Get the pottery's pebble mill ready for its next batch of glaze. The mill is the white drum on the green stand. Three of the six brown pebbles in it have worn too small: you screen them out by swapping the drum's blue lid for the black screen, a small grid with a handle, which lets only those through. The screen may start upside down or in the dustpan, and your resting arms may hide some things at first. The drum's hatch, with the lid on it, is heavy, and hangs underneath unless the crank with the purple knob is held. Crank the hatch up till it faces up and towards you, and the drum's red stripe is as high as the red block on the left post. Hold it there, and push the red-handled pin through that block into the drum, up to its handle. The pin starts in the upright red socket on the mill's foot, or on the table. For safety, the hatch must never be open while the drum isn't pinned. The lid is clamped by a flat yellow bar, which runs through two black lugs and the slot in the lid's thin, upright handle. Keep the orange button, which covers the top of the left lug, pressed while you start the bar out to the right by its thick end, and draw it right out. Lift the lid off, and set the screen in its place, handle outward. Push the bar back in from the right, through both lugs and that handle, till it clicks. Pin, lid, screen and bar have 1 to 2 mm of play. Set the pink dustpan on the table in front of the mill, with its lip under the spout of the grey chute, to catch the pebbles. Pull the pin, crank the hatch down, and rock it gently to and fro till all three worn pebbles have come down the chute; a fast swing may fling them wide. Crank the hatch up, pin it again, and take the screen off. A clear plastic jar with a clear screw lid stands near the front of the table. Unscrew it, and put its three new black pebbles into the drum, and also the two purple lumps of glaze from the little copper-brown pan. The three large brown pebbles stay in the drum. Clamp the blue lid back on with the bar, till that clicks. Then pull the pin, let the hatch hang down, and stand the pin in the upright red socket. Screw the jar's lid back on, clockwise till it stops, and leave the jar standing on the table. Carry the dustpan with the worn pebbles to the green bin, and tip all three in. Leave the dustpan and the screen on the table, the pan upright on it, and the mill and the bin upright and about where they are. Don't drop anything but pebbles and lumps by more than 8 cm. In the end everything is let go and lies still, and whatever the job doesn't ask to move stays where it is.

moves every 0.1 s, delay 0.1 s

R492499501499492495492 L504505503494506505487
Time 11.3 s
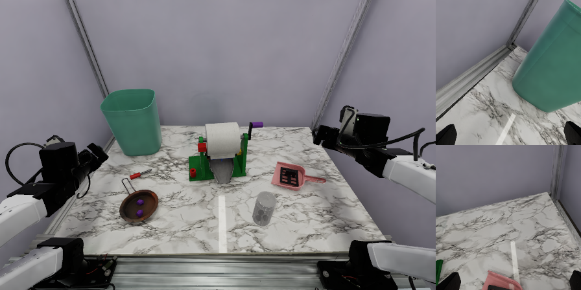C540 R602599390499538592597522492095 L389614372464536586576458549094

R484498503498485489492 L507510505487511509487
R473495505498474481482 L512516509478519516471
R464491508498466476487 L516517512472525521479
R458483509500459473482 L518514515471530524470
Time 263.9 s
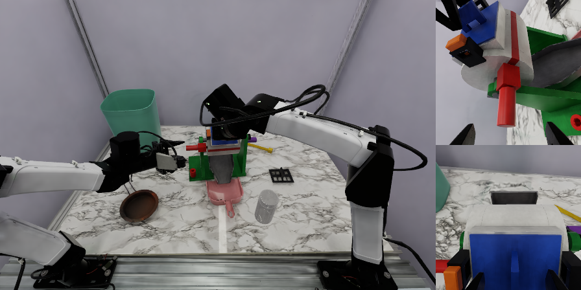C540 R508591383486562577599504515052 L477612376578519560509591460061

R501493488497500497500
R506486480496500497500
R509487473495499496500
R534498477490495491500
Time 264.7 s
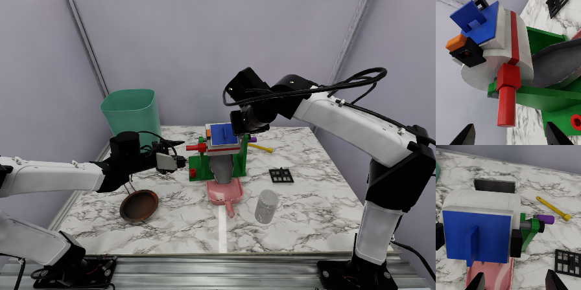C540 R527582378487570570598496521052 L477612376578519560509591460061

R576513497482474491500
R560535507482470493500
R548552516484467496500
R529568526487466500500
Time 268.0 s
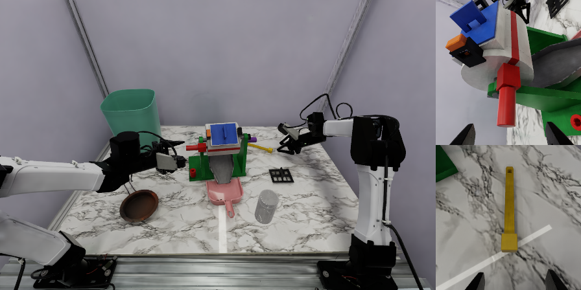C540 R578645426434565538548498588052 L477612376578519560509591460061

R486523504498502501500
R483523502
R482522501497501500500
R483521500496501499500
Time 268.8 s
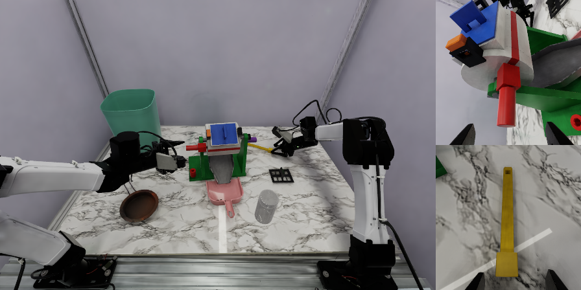C540 R572652429432563538548498588052 L477612376578519560509591460061

R495508502499502498483
R496507502499502498483
R496508501498502498489
R496508500498502498500
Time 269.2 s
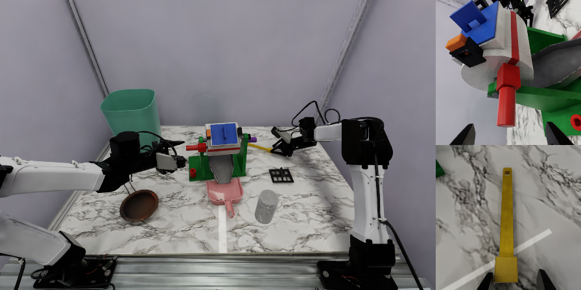C540 R572653430432563539548498587036 L477612376578519560509591460061

R496508499498502498500
R498506499
R500504499499501499482
R501503499499500499482
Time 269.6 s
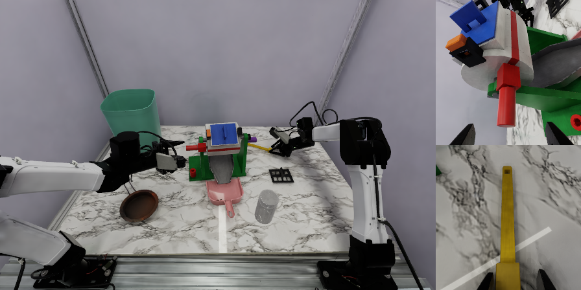C540 R570654430434564539550498587033 L477612376578519560509591460061

R501503498499500500488
R501503498
R501503498
R501503498
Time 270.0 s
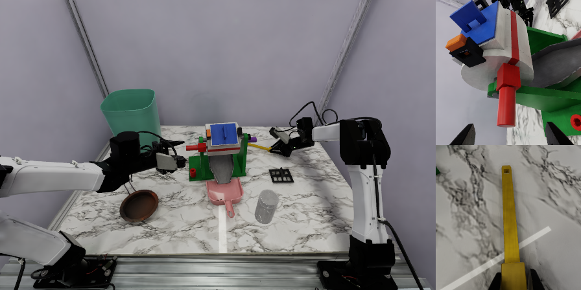C540 R570654430434564539550498587021 L477612376578519560509591460061

R501503498499500500480
R501503498499500500480
R501503498499500500481
R501503498
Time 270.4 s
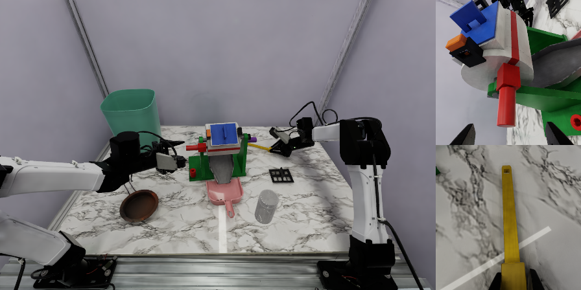C540 R570654430434564539550498587020 L477612376578519560509591460061

R501503498
R501502498
R501502498
R501496498
R501490498
R500478498
R500467498
R500460498
R501454500
R501455502
R500456504504500500490
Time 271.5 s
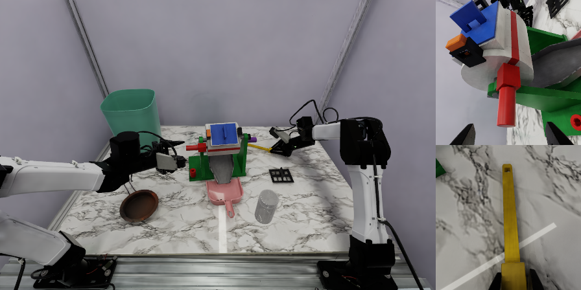C540 R570653428434567535550503587020 L477612376578519560509591460061

R500457507506500500490
R500458508508500500490
R500458509508500500490
R500458509509500500490
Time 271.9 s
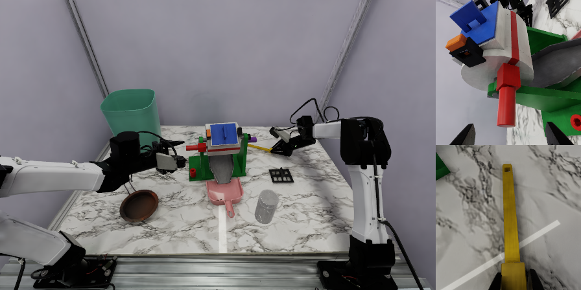C540 R570653427435568533550505586020 L477612376578519560509591460061

R500460510509500500490
R500467509508499501490
R499481507505499501490
R499497502
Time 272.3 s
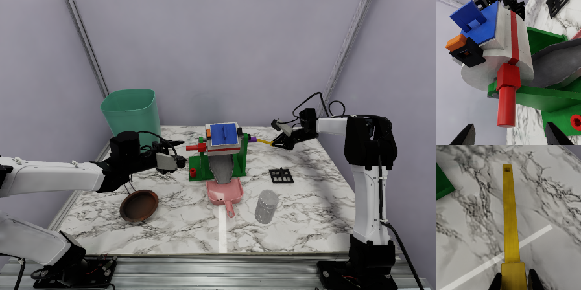C540 R571642430435565539550499587020 L477612376578519560509591460061

R498508497
R499509497
R499509497
R499509497
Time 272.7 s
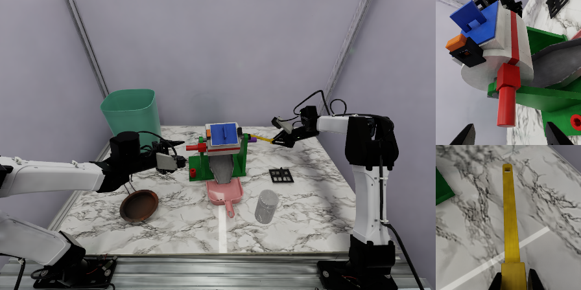C540 R571640431435565539550498587020 L477612376578519560509591460061

R499508498
R499508498
R499508498
R499508498
R499508498
R499508498
R499506498
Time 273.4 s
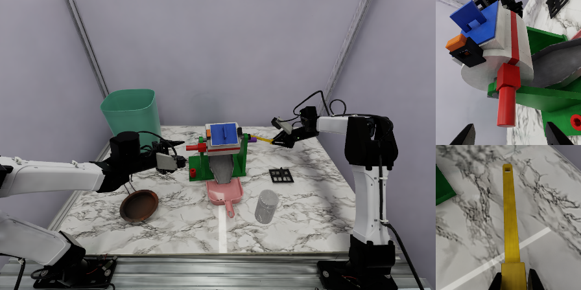C540 R570641430434564539549499587020 L477612376578519560509591460061

R500503499
hold
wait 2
R500486493505497499490
R500471488509493499490
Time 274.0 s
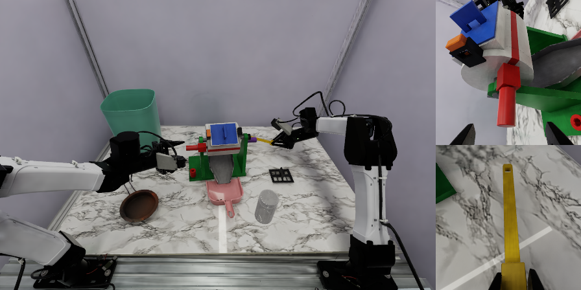C540 R570642430434565538549499587020 L477612376578519560509591460061

R501446480516487498490
R501414478524482498490
R502393475530480498490
R503389471531478498490
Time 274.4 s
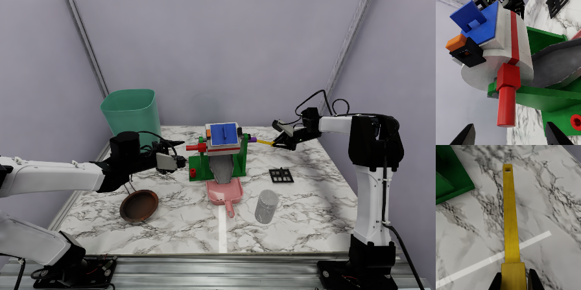C540 R570636424431563535539491592020 L477612376578519560509591460061

R502398465529478498490
R501407462527477497490
R502423450527476497490
R503433437528476497490
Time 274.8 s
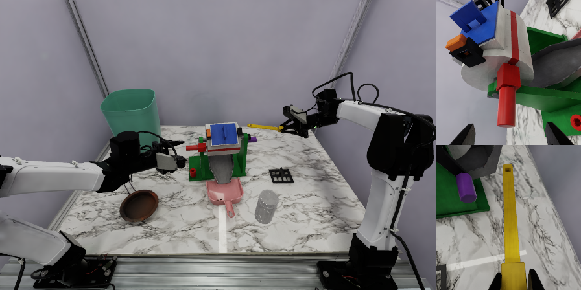C540 R571610415424555536519466592020 L477612376578519560509591460061

R502451431526478498490
R499468431522480498490
R489481450516486499490
R482489467510490500490
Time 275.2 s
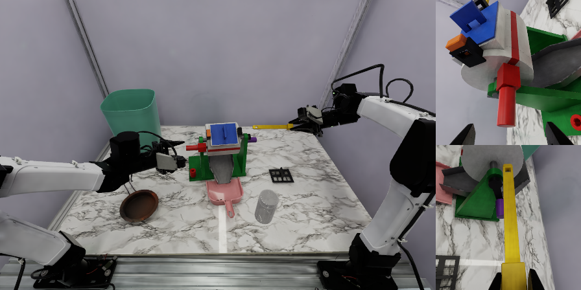C540 R572598397419549532500445584020 L477612376578519560509591460061

R479491482506495500490
R476488490505497501490
R482485494505498501490
R490484496504500501490
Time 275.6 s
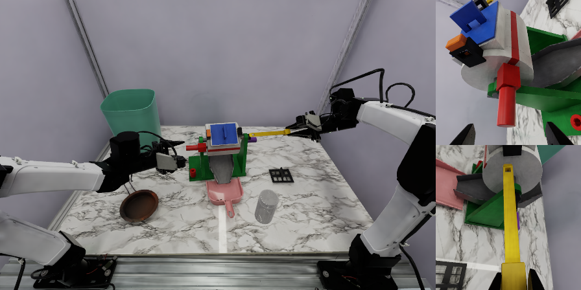C540 R567599391417548528494442581020 L477612376578519560509591460061

R497484498503502500490
R498485497502502500490
R499486496
R498486496
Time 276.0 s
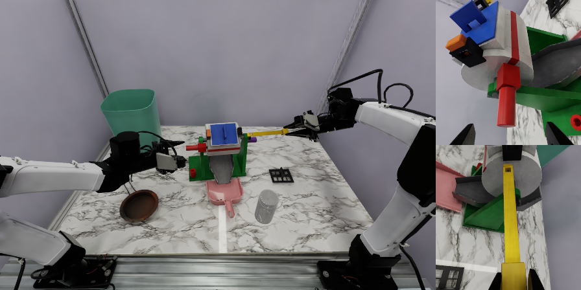C540 R566599392416547528494441580020 L477612376578519560509591460061

R499487496
R499492498
R500498500
R501502502
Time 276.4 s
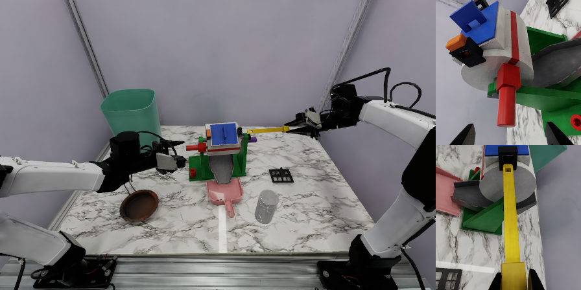C540 R565595390416546530495439579020 L477612376578519560509591460061

R501502503
R500502502
R500502502
R500501502
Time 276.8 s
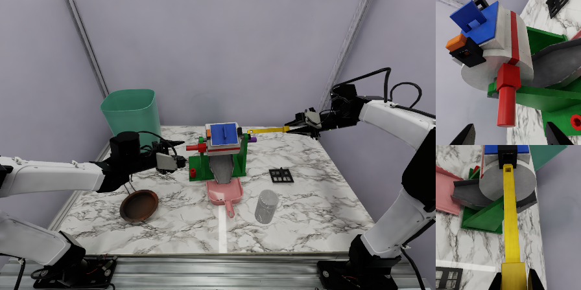C540 R565595390417547530495439579020 L477612376578519560509591460061

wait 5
R497500501
R495500501
R493501500
R492501500
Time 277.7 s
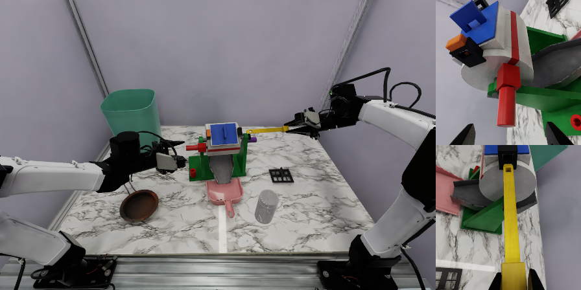C540 R564595390417547530494439579020 L477612376578519560509591460061

R492501500
R492502500
R495502499
R498503499
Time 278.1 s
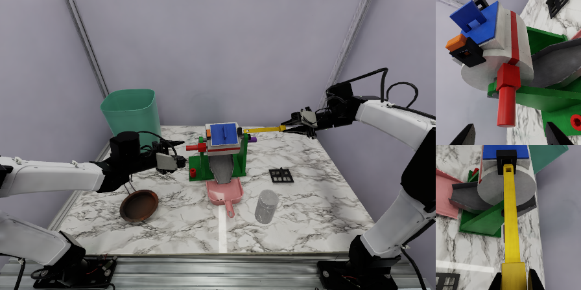C540 R562595390417547530494439579020 L477612376578519560509591460061

R500503499
R501503498
R501504498
R501504498
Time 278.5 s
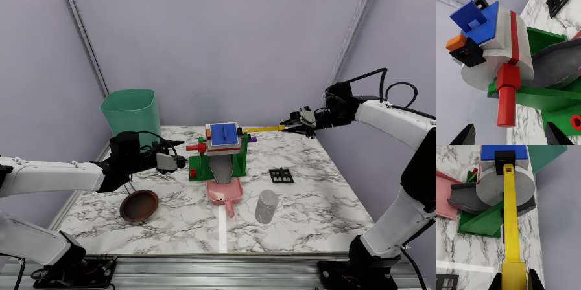C540 R561594391417547530494439579020 L477612376578519560509591460061

R500504498
R500503497
R500502497
R500500498
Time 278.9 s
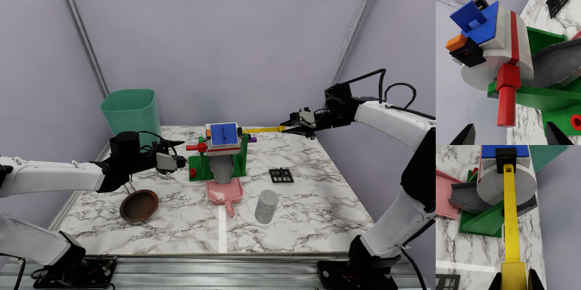C540 R561596391417547530495440580020 L477612376578519560509591460061

R500498498
R500497499
R500497499
R500497499
R500498499
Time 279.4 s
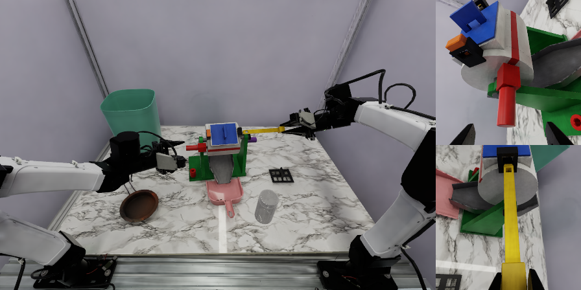C540 R561596390417547530495440580020 L477612376578519560509591460061

hold
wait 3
R498500499
R497500498
R495499498
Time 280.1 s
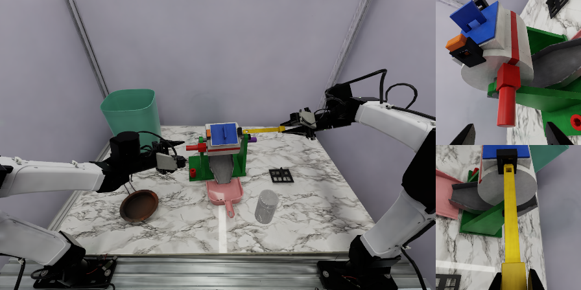C540 R561595390417547530495439579020 L477612376578519560509591460061

R494499498
R494499499
R494499500
R494499500
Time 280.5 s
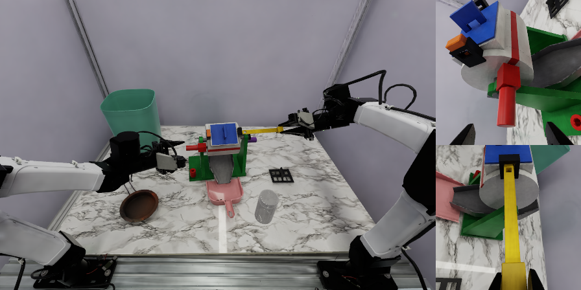C540 R559595389417547530494439579020 L477612376578519560509591460061

R493499500
R495499500
R497499500
hold
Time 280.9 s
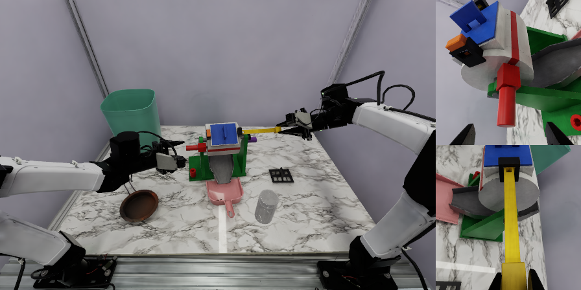C540 R557595389417547530494439579020 L477612376578519560509591460061

hold
hold
R493500500
R487500500500499501490
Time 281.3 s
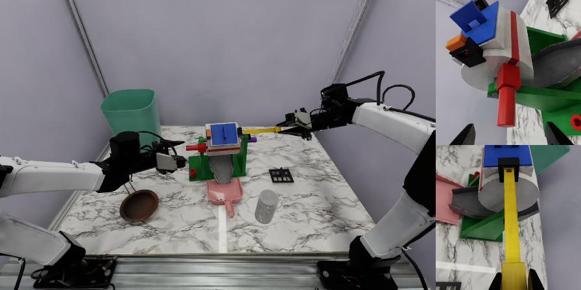C540 R557595389417547530495440580020 L477612376578519560509591460061

R481500500
R480500501501498501490
R479500500
R479500500
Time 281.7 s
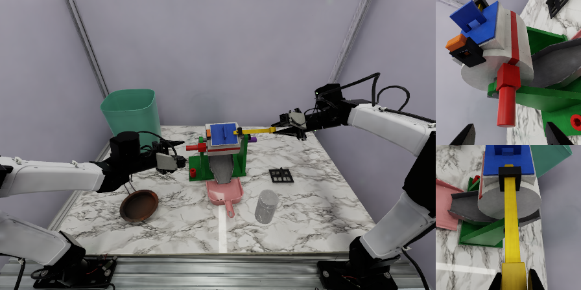C540 R552595388417547529493439579020 L477612376578519560509591460061

R478500500
R478500500
R478499500
R479499500
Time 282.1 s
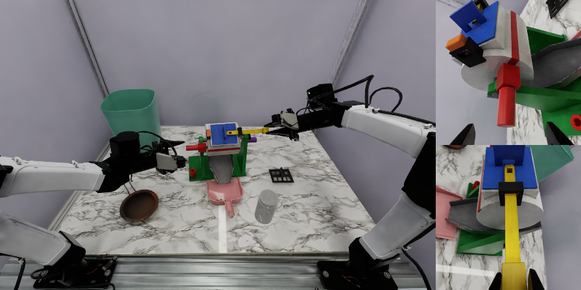C540 R545595388416547529493439579020 L477612376578519560509591460061

R480499499
R481499499500499501490
R485498500
R490498500
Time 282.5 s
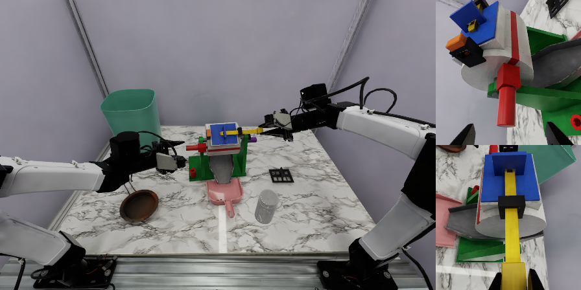C540 R541595387417547529493440580020 L477612376578519560509591460061

R491498501
R491498501
R492498501
R492498501
R492498501
R493498501
R493498501
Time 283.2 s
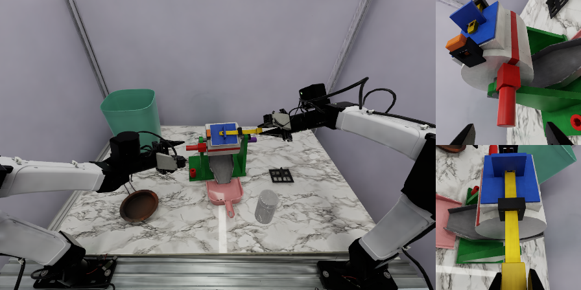C540 R540595387417548529494440580020 L477612376578519560509591460061

R494498501
R494498501
R495498501
R500498501
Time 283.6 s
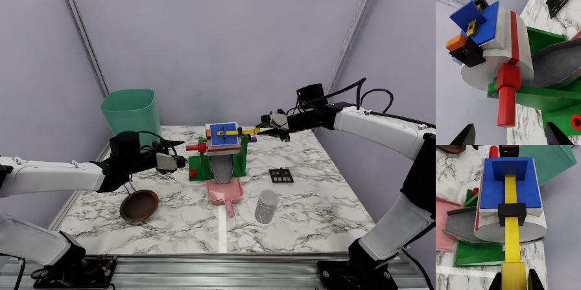C540 R538595387416547529492439579020 L477612376578519560509591460061

R504498501
R505498501
R504498501
R504498501
R503498500
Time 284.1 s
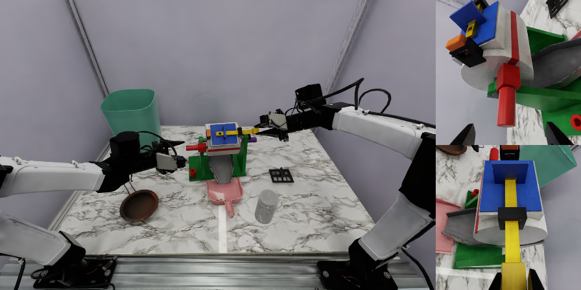C540 R537595387416547528492439579020 L477612376578519560509591460061

R503498500
R502498500
R501498499
R501498499
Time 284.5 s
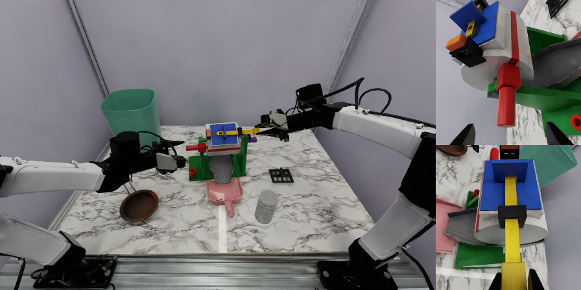C540 R538596387416547527492440579020 L477612376578519560509591460061

R500498499
R496499499501499501490
R492500498501497501490
R487500498501498500490
R484500499
R485500499
R487501499
R490500500
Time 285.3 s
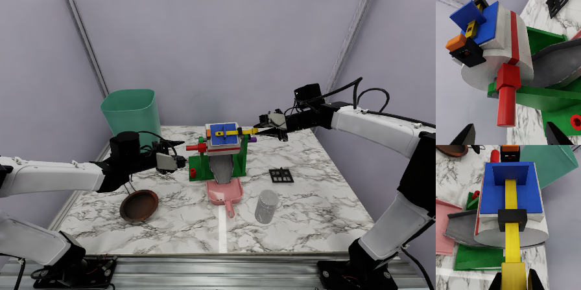C540 R536596387416547527491440579020 L477612376578519560509591460061

R491500500
R491500500
R491500500
R492500500
R495500500
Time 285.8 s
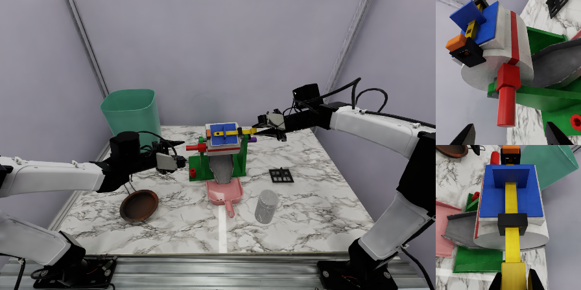C540 R535596386416547526491439579020 L477612376578519560509591460061

hold
hold
hold
hold
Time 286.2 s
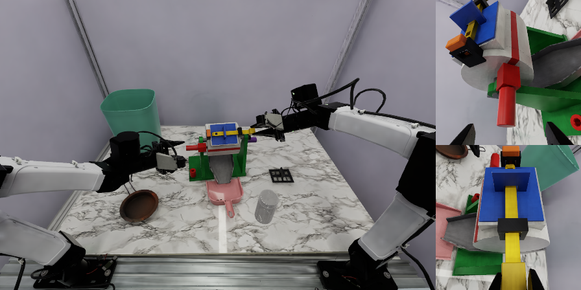C540 R534596386415547526491439579020 L477612376578519560509591460061

R496501500500501499490
R492502499500502499490
R488501498500501499490
R486500496500500500490
R486499495500498501490
R484498493500497501490
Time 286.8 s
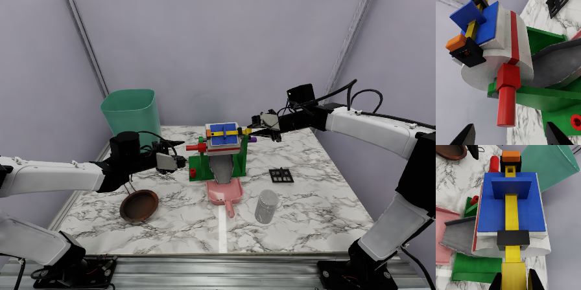C540 R530595386416547527491439579020 L477612376578519560509591460061

R482497491500496502490
R480495489501494503490
R480493488501493504490
R480492486500492504490
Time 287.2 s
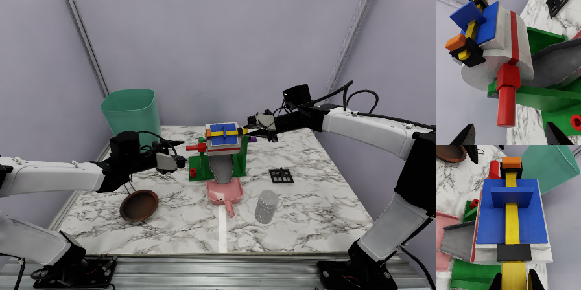C540 R527596385416547527491439578020 L477612376578519560509591460061

R481492486500492504490
R482492487500492504490
R482492487501492504490
R482492486501492504490
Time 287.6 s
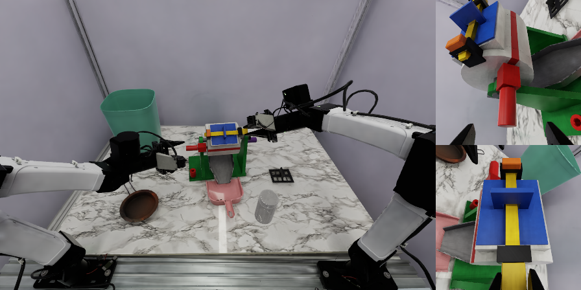C540 R527595385416547527491439579020 L477612376578519560509591460061

R482492486501492504490
R482492486501492504490
R482492487501492504490
R482492486501492504490
R482492486501492504490
R482492486501492504490
R487494490501494503490
R492496494500496502490
R496498497500498501490
R501500500500501500490
R505502503500502499490
R508504506499504497490
R508504506499504498490
R507504505499504498490
R507504505500504498490
R507504505500504498490
R507504505500503498490
R507504505500503498490
R507504505500503498490
R507504505500503498490
R506504504500503498490
R505504503500503498490
R505503503500503498490
R504503503500502498490
R504503502
R504503502
R504503502
R504503502
R503503502
R503503502
R503502502
R503502502
R503502502
R503502502
R503502502
R503502501
R502502501
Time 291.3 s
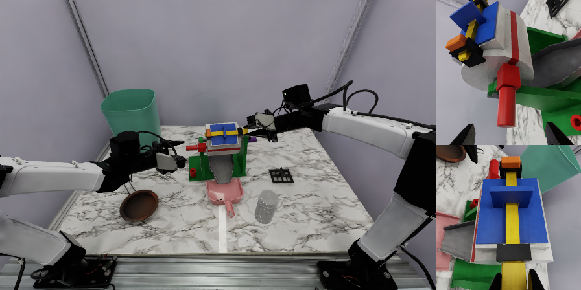C540 R527596385416547527492439579020 L477612376578519560509591460061

R502502501
R502502501
R502502501500501499514
R502502501
R502502501
R494498494499497502488
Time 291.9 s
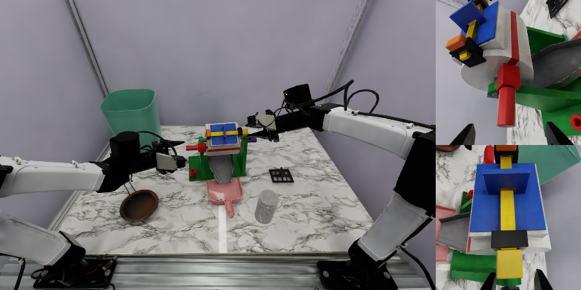C540 R530597388420550533494439579032 L477612376578519560509591460061

R488495488499493504487
R488495488499493504491
R488495489499493504500
R489495490499494504500
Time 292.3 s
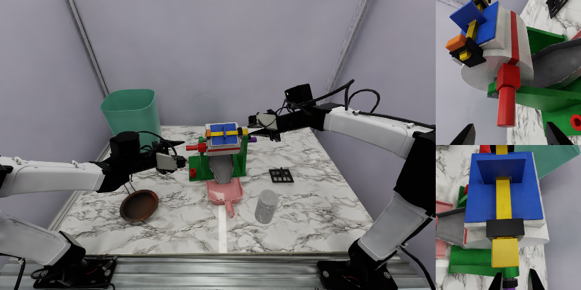C540 R531597389421551534495439579020 L477612376578519560509591460061

R492496492499495503500
R495497495500497502519
R495497495500497502519
R495497496500497502513
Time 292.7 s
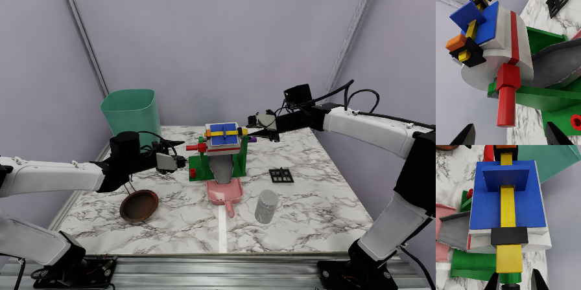C540 R530597387419550531493440579032 L477612376578519560509591460061

R499498500
R503500504
R503500505
R503500505501502499520
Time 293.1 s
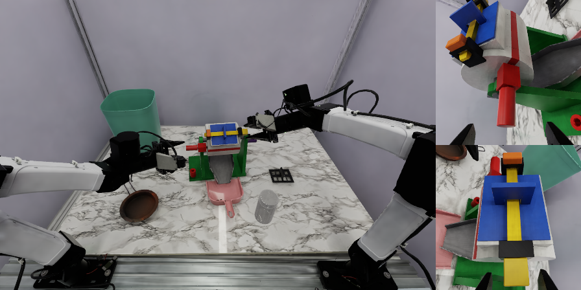C540 R528596385417548527491440580038 L477612376578519560509591460061

R503500505501502499520
R503500505501502499513
R503500504
R503500504
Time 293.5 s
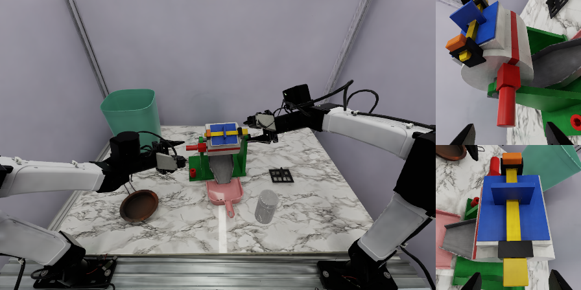C540 R528596385417548527492440580058 L477612376578519560509591460061

R502500503
R501500502
hold
R506496499
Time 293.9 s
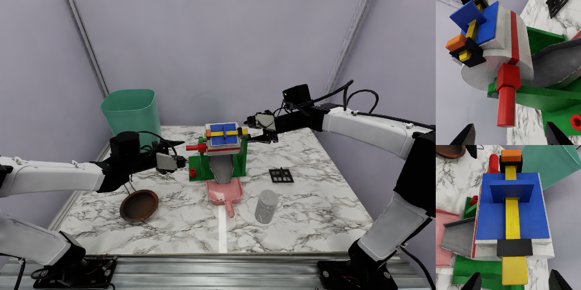C540 R528596386417549528492440579058 L477612376578519560509591460061

R512493497
R521487493
R529482488
R541500486
